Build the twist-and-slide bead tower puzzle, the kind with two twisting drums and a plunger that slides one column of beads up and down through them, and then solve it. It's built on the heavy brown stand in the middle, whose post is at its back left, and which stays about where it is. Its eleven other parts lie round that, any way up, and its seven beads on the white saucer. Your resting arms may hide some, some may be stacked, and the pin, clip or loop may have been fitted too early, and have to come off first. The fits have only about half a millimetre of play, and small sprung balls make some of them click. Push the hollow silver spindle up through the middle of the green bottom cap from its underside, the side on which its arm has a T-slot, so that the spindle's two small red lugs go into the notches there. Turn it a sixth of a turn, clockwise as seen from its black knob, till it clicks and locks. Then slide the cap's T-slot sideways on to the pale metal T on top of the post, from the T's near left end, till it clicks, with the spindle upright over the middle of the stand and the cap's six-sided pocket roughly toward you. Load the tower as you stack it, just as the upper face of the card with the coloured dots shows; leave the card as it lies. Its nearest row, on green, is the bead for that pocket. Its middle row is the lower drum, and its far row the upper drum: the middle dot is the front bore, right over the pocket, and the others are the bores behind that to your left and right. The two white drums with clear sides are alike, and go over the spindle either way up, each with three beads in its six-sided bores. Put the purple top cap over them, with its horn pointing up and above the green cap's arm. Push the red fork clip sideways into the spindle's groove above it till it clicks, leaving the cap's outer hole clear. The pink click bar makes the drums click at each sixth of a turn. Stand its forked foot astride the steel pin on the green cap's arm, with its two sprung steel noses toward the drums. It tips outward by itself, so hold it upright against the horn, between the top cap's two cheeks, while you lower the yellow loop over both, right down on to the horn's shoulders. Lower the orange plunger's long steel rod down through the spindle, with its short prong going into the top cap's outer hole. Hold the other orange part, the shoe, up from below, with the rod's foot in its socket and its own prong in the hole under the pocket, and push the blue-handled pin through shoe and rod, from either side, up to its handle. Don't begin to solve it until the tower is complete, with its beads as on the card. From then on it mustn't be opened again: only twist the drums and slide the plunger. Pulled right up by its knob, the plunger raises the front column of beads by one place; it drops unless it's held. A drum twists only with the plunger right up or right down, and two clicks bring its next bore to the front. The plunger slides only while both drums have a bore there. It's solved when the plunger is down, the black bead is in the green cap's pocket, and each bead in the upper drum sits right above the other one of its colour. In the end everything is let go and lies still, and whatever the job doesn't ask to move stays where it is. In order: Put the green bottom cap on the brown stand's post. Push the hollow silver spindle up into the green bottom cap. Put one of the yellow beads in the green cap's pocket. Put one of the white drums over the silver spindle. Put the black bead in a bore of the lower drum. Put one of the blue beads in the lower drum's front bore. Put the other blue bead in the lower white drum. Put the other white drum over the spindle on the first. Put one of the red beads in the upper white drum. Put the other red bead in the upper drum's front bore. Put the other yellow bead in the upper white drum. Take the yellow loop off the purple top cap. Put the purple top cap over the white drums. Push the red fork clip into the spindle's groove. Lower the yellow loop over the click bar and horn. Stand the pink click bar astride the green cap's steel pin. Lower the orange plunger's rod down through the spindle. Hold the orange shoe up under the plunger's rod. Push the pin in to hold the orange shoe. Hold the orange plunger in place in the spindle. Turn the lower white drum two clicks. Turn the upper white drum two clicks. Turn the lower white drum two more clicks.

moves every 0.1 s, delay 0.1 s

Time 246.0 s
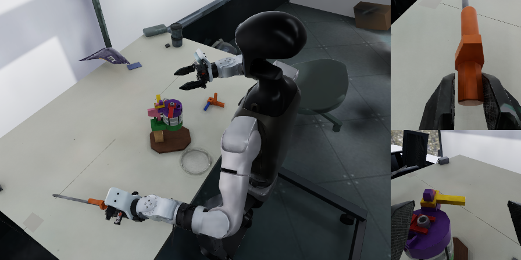C550 R484644424404510473474506596075e572651437 L434684332414547522520490597019e514648306

R511506510498497516500 L487473536506511506490
R508502506499498512500 L491480526505508504490
R509503507499498512500 L494480525505508504490
R511506507498498513500 L493476529505510505490
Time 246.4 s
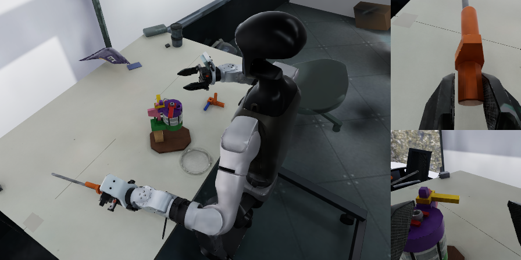C550 R487646427404497472472505596075e576655432 L431678340415542533530487594019e511647307

R513511510497498515500 L491470536507512506490
R510507506499498510500 L494478525505509504490
R511508507499498510500 L497478525505509504490
R514510507498498512500 L497473529505510505490
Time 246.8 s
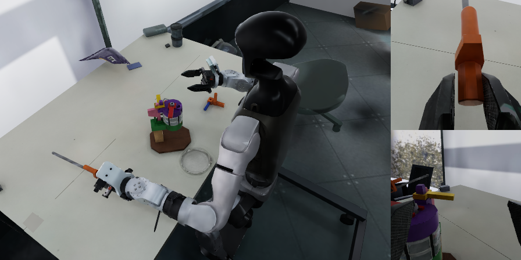C550 R490649430406482471470504595075e576659426 L428671350418536544541484590019e507647308

R516514511497499515500 L496467536506512507490
R512510507499499510500 L497476525505509505490
R506503502499499505500 L499476524504509505490
R503497498500498502500 L500472528505510505490
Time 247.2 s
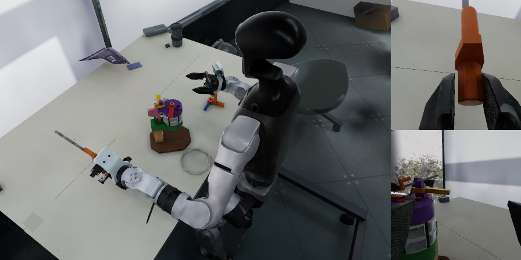C550 R495654434409469471469502595075e574662422 L428663360422529556553482583019e503646310

R501496497 L500465534506513507490
R501497497 L501474525505510505490
R501497497 L502475523504509505490
R500498497 L503472525504510506490
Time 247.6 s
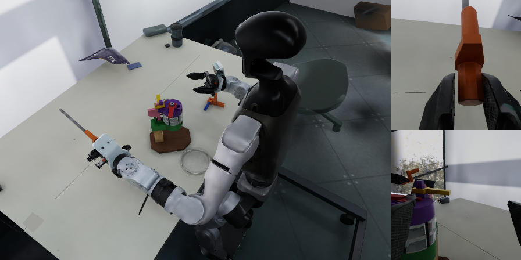C550 R495654434410468471469502595075e574662422 L428655369428523566564482575019e499644312

R500499497 L505464532505513507490
R500499498 L504473523504509505490
L507474522504510505490e492500509
L509470525504512507490e491500510
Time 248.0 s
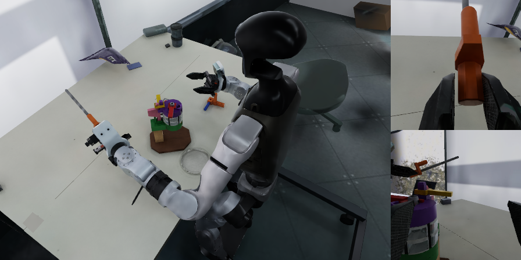C550 R495653433410467470468502595075e574662422 L430648377436517575573484566019e496643314

L510462530505514509490
L511461529505513509490
L514464530504514509490
L515467527503514509490
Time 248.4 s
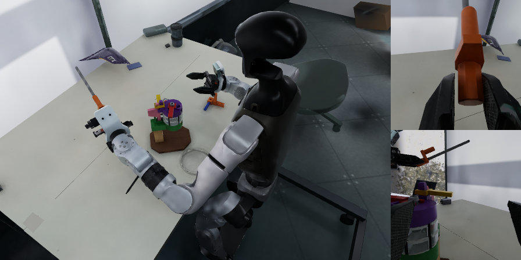C550 R495653433410467470467502595075e574662422 L433638386447509584583487554019e492642318

L518466527503514509490
L519466526503514509490
L518468524503513509490
L520467523503514510490
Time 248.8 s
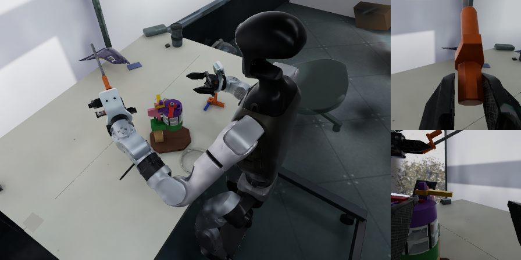C550 R495653433410467470467502595075e574662422 L439628395461503592592495539019e488640321

L522467522503515510490
L521470520503513509490
L522472519502513509490
L526471520502514510490
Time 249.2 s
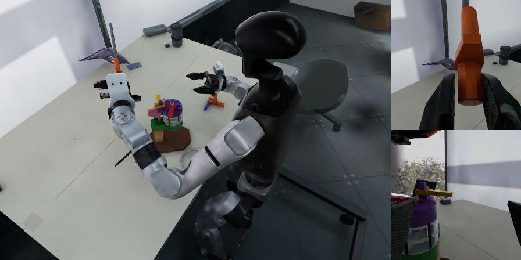C550 R495653433410467470467502595075e574662422 L446619403477498597597504523019e485637325

L524473517502513509490
L525474516502513509490
L529473517501515511490
L524476514502513509490
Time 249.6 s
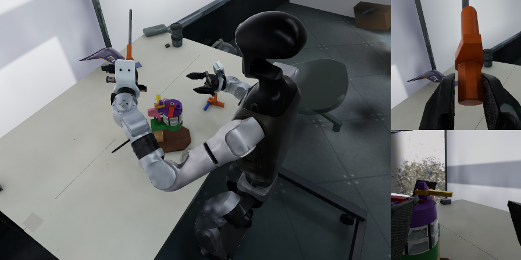C550 R495653433410467470467502595075e574662422 L455612408493496600599515507019e482634329

L526479513501513510490
L530477514501514511490
L525478511501512510490
L527480510501513510490
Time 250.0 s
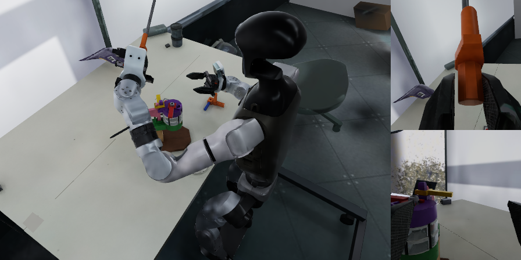C550 R495653433410467470467502595075e574662423 L464606413510498599596527491019e480630333

L531481510500514512490
L538479511500517515490
L538481510499517516490
L537485508498517516490
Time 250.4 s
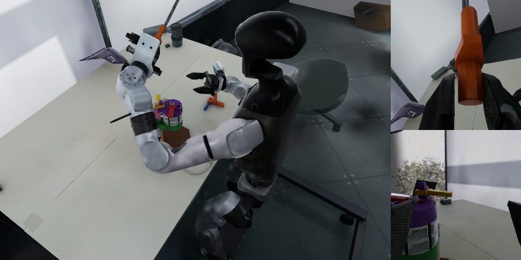C550 R495653433410467470467502595075e574662423 L473602416525502597590538477019e479626336

L535488507498516516490
L534491505497516517490
L533492504497516517490
L531495502497515517490
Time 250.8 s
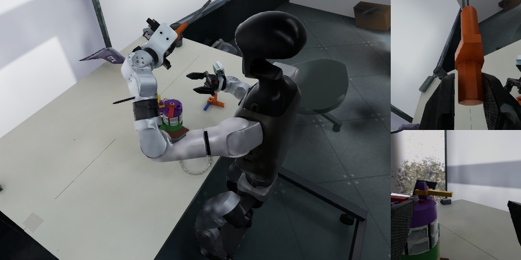C550 R495653433410467470467502595075e574662423 L487600418544515589571554455019e477621342

L529497502496514517490
L527499501496513518490
L525500500495513518490
L521503499495512518490
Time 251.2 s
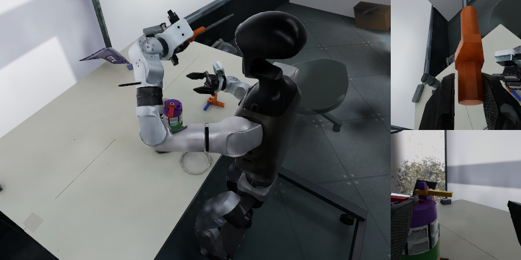C550 R495653433410467470467502595075e574662423 L497601418554531578549564441019e478615346

L519504499494512519490
L516505499494511519490
L514506499494510519490
L510507498494509519490
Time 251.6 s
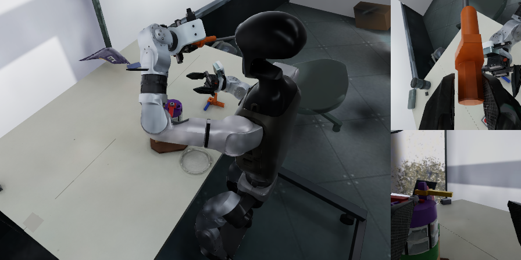C550 R495653433410467470467502595075e574662423 L503604417555550567525567430019e478610350

L508508498494509520490
L505508498494508520490
L502508498493507520490e507478505
L499507498493506520490e508476503
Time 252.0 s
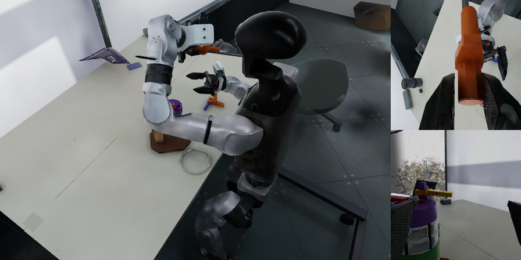C550 R495653433410467470467502595075e574662423 L505609415547568556501563423019e480606353

L498508497492506520490
L495508497492505520490
L492507498493504521490
L489504499493502521490
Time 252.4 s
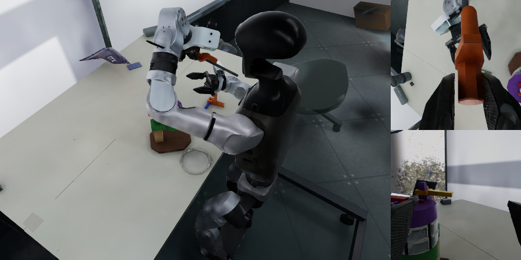C550 R495653433410467470467502595075e574662423 L504613413531584545480552417019e482599355

L488503499493502521490
L486503499493501521490
L484503498493500520490
L482500498493498520490
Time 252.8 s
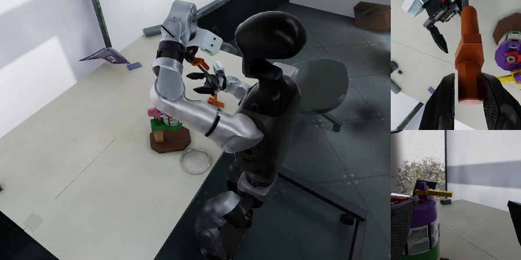C550 R495653433410467470467502595075e574662423 L499615413511592537466539414019e486593356

L480499498493497521490
L479497498493497521490
L478496498494496522490
L479493499495495520490
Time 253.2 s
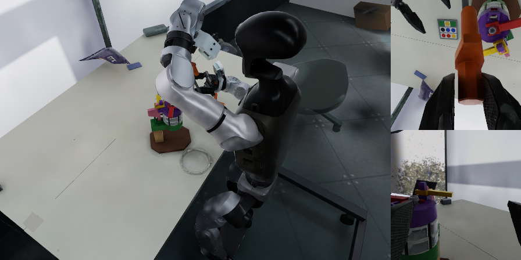C550 R495653433410467470467502595075e574662423 L492616411484595527458518411019e491586356

L482493499497495517490
L485492500498495514490
L490492501500496510490e513489500
L492492501500497509490e515488500
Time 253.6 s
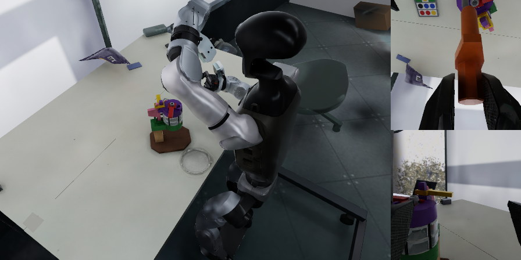C550 R495653433410467470467502595075e574662423 L486616410464591521460505409019e495583357

L492492500500497508490
L492493500500496509490
L492491501501496510490
L492490501501496510490
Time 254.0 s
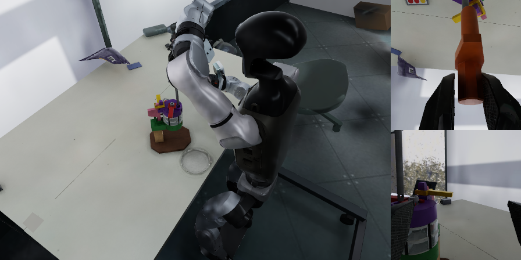C550 R495653433410467470467502595075e574662423 L484615409457588518461500408019e498580357

L494491502502497506490e513491500
L497492502502498504490e512492499
L499494502
L499495502
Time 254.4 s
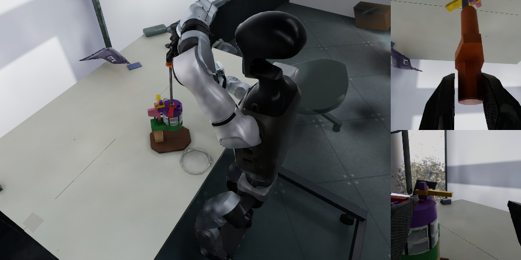C550 R495653433410467470467502595075e574662423 L482614408449584516463495407019e501578357

L500494503
L500494503
L499494502
L499496501
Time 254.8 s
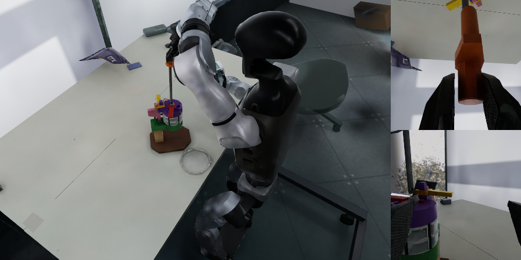C550 R495653433410467470467502595075e574662423 L482613409449584516464496407019e501578357

L500498501
hold
hold
hold
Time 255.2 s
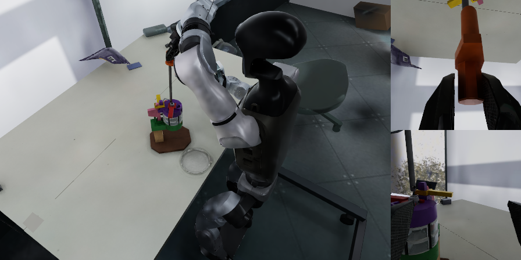C550 R495653433410467470467502595075e574662423 L482613409448584517464497407019e501578357

hold
L499502500500499499490
L499504499501498499490
L499504499
L499504499e507496499
Le509495500
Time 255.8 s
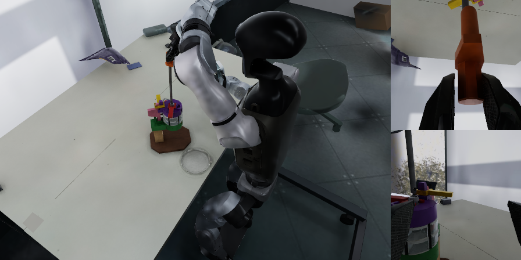C550 R495653433410467470467502595075e574662423 L482613409448584517466498406019e502578357

L499502499
L498504498
L499503499
L499503500
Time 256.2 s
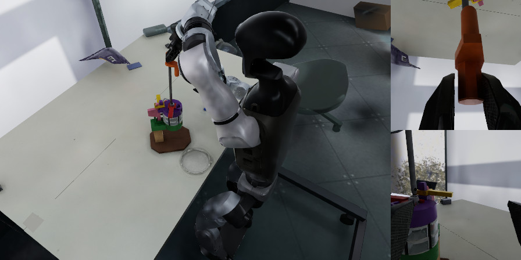C550 R495653433410467470467502595075e574662423 L482614409448584517466498406019e503576357

L498503500
L499503500
L500503501e507497502
L500503500e508496501
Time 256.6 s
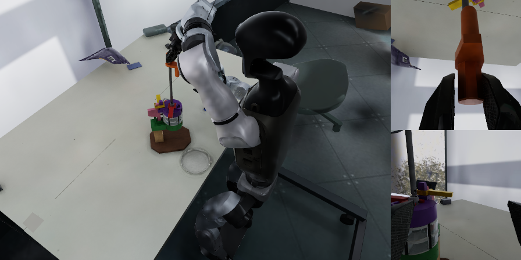C550 R495653433410467470467502595075e574662423 L482614409449584517466499406019e504576357

L501503498
L500502497
L500502497
L499502497
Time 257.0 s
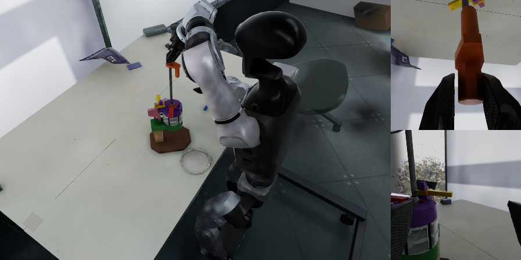C550 R495653433410467470467502595075e574662423 L482615409448584517466498406019e505575357

L498501498
L497501499
L497501500
L498501500
L498502500
L498502500
L499503500
L499502499
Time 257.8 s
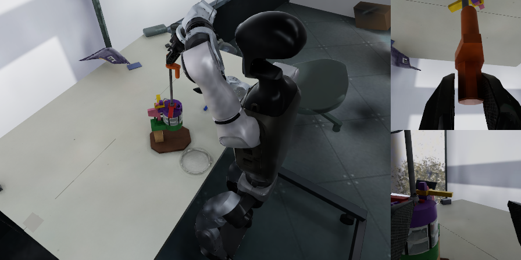C550 R495653433410467470467502595075e574662423 L482615409449584517466499406019e505575356

L499502499
hold
hold
hold
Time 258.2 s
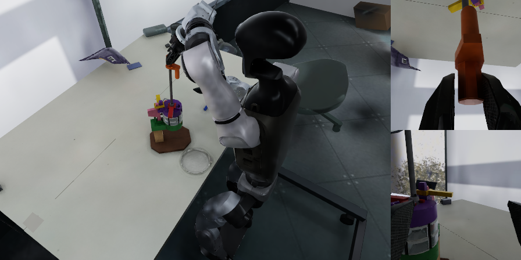C550 R495653433410467470467502595075e574662423 L482616409449584517466499406019e505575356

L500503499
L500505500
L500507500
L499507500
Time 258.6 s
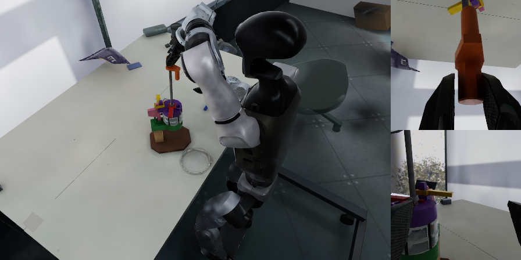C550 R495653433410467470467502595075e574662423 L482617409449585517466498406019e505576356

L499507500
L499507500
L499508500
L499507500
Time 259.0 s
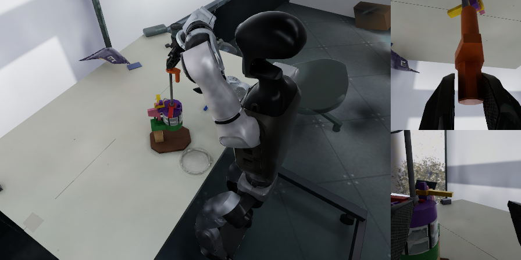C550 R495653433410467470467502595075e574662423 L482620409449584517466498406019e505576356

L499507500
L499508500
L499508500
L499508500
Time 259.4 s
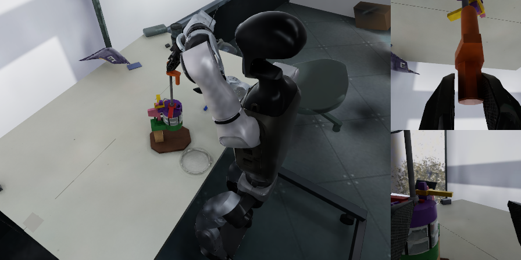C550 R495653433410467470467502595075e574662423 L482622409449584517466499406019e505576357

L499508500
L499508500
L499508500e493504501
L499508500e493505502
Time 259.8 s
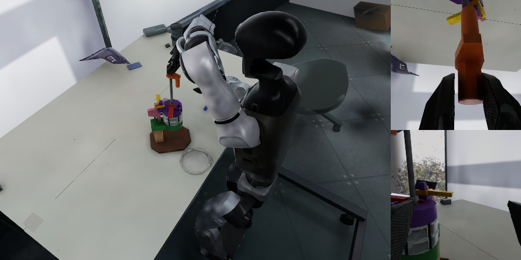C550 R495653433410467470467502595075e574662423 L481625409449585517466499406019e504576357

L500506500
L500505500
L500507500
L500507500
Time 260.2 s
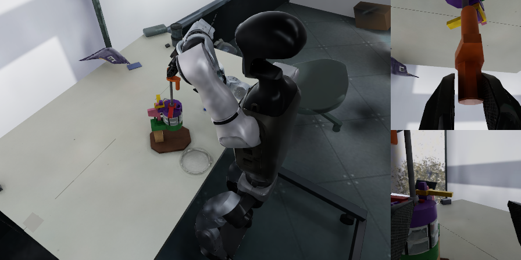C550 R495653433410467470467502595075e574662423 L481627409449584517466499406019e503577357

L499507500
L499508500
L499508500
L500508500
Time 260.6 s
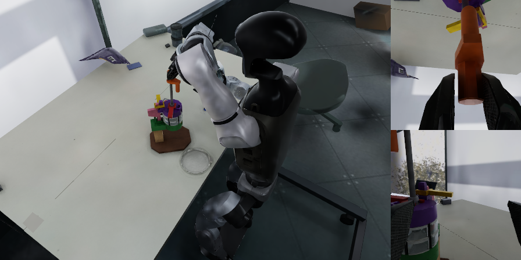C550 R495653433410467470467502595075e574662423 L481630409449585517466499406019e502577357

L500508500
L500507500
L500508500
L500509500
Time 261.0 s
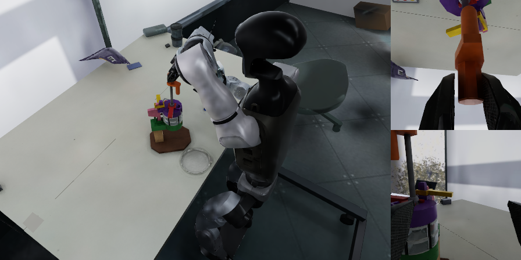C550 R495653433410467470467502595075e574662423 L481632409449584517467499406019e502578358

L499508500e494505503
L499508500e494505503
L500507500
L501505500
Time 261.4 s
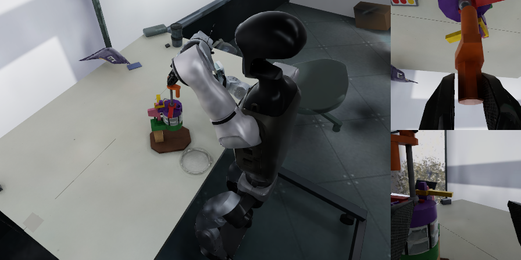C550 R495653433410467470467502595075e574662423 L481635409450585517467499406019e500579359

L500506501
L500508501
L500507500
L500507500
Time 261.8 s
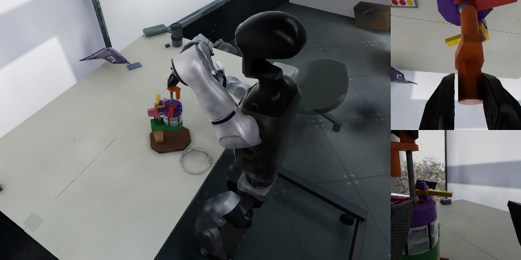C550 R495653433410467470467502595075e574662423 L481637409449585517467499406019e500580360

L500508500
L500508500
L500508500
L500508500
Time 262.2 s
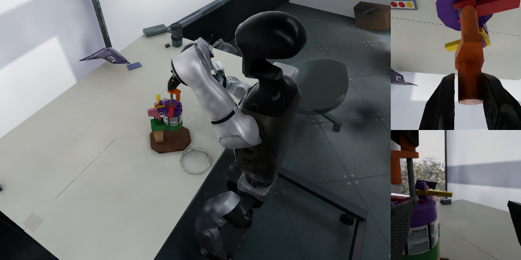C550 R495653433410467470467502595075e574662423 L481640409449585517467499406019e500580360

L500507500
L500507500
L500508500
L500508500
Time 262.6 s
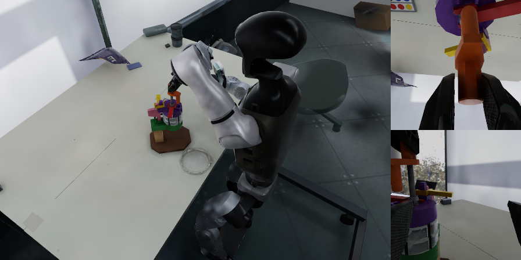C550 R495653433410467470467502595075e574662423 L481642409449585517467499406019e499581361

L500507500
L500508500
L500507500
L500507500
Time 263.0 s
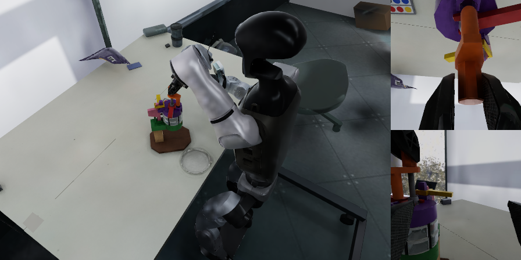C550 R495653433410467470467502595075e574662423 L481645409449585517467499406019e499582362

L500508500
L500508500
L500507500
L501508500
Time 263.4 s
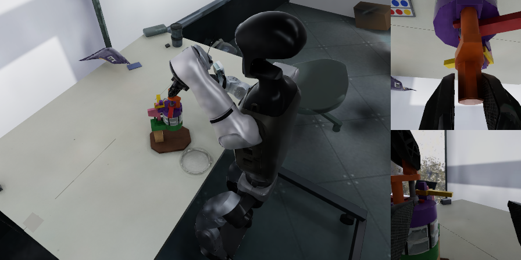C550 R495653433410467470467502595075e574662423 L481648409449585517467499406019e499583364

L501507500
L500507500
L500508500
L500508500
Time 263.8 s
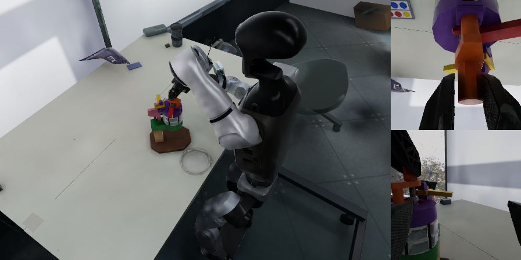C550 R495653433410467470467502595075e574662423 L481650409449585517467499406019e498584365

L501507500
L501508500
L500506500
L500506500
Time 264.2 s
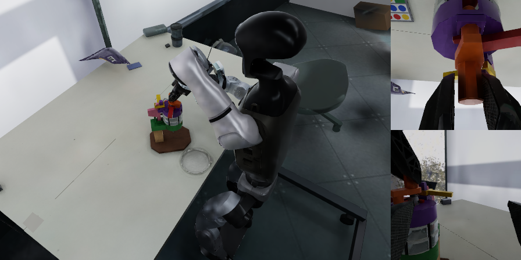C550 R495653433410467470467502595075e574662423 L481652409449584517467499406019e498585366

L501505500
L501504500
L501502500
hold
